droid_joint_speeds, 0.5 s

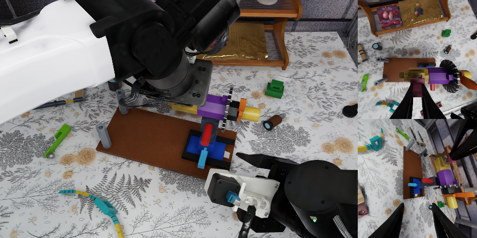R joints 66 41 29 -24 26 -32, 172 -103 162, 69 48 -54, 71 -30 64, 55. L joints -53 103 103 -63 -17 -33, 300 -12 223, 50 -18 -85, -28 -96 4, 18. Camera -30 4 590, 59 -2 -81, -2 -100 1

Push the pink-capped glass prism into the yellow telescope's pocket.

[0.00, 0.00, 0.00, 0.00, 0.00, 0.00, 0.42, 0.00, 0.05, -0.05, -0.04, 0.02, 0.00, 1.00]
